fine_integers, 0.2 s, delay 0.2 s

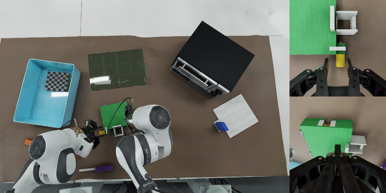R 458 100 94, -1 39 -92, -97 -21 -8, 0. L 397 240 40, 6 -31 -95, -98 -19 0, 40. Camera 458 19 877, 14 -1 -99, -1 -100 1
45806,10023,9366,-21996,17453,3616,0,39661,23999,4039,22501,-18474,3650,3992

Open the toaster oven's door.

48090,5620,13697,-25974,14048,2923,31,38651,25123,6953,22470,-18648,3584,3955
